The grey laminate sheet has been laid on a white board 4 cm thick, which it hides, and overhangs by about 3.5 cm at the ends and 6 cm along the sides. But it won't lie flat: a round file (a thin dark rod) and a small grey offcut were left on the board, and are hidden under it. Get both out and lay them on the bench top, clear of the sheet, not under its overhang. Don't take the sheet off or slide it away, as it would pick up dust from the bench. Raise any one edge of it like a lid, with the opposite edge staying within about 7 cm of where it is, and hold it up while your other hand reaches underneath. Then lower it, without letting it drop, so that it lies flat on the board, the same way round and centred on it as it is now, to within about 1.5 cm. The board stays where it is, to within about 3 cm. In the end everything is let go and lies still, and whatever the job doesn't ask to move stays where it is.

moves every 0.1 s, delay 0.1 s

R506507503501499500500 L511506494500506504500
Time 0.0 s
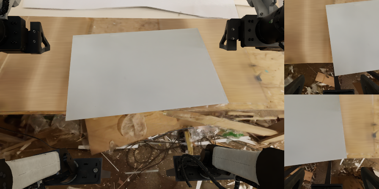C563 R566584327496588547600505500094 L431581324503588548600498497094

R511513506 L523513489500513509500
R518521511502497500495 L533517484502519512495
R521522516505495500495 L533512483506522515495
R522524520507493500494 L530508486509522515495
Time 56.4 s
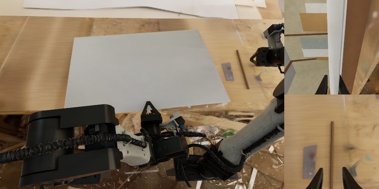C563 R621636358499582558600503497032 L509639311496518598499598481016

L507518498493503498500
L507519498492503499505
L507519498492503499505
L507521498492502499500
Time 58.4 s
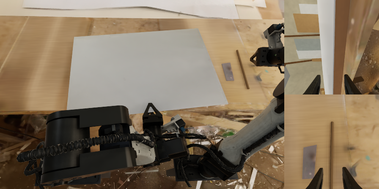C563 R621636358499582558600503497032 L512647310497525597501597475040

hold
hold
L501498501
L501498501
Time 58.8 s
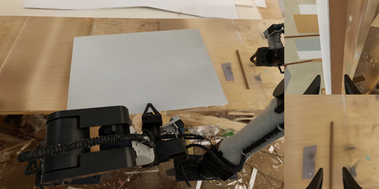C563 R621636358499582558600503497032 L511647310497525597499597475040

L501498501
hold
hold
hold
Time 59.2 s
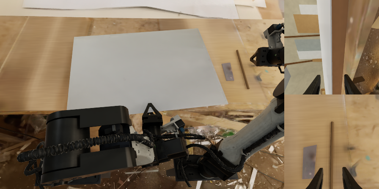C563 R621636358499582558600503497032 L511647310498525597500597475040

hold
L505499493500502499500
L511499485500505500500
L516497478500508500500
L516496476500509500500
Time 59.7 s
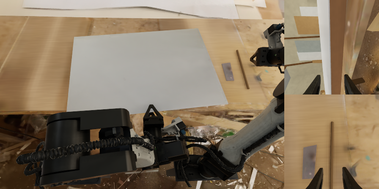C563 R621636358499582558600503497032 L512647309500525597500597475040

L513495480500507500500
L508495488500504500500
L505494490500503500506
L505492491500503499506
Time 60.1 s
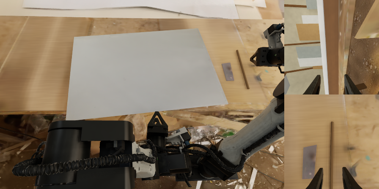C563 R621636358499582558600503497032 L517647301509525596497597475041

L506491490500503499500
L506489491500503499500
L505488492
L505487492500502498500
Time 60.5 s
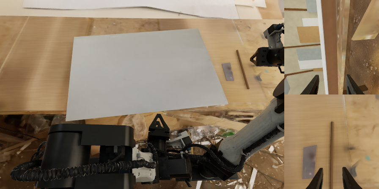C563 R621636358499582558600503497032 L519647299512525596495597475045

L506486492500502497500
L507485494500502496500
L505486496500501496500
L504488498500500497500
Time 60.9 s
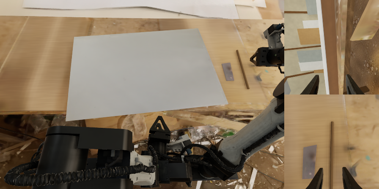C563 R621636358499582558600503497032 L519646297515525596494597475045

L503489498
L503489499
L504489499
L504490499500500497500
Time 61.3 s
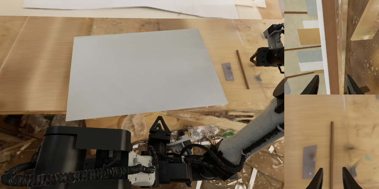C563 R621636358499582558600503497032 L519645296515525596494597475045

L504492499500500497500
L503496499
L502498500
hold
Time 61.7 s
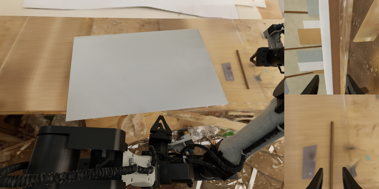C563 R621636358499582558600503497032 L520643296516525595496597475045

hold
hold
hold
hold
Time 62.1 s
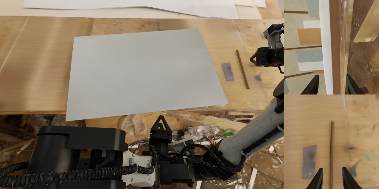C563 R621636358499582558600503497032 L520643296516525595496597475045

hold
hold
hold
hold
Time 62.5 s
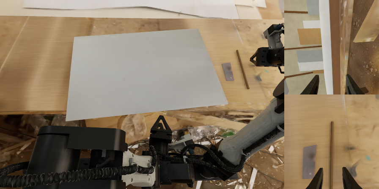C563 R621636358499582558600503497032 L520643296516525595496597475045

hold
hold
hold
hold
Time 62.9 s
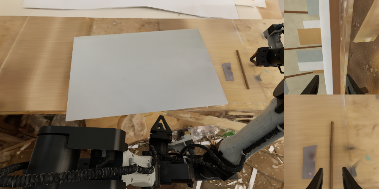C563 R621636358499582558600503497032 L520643296516525595496597475045

done
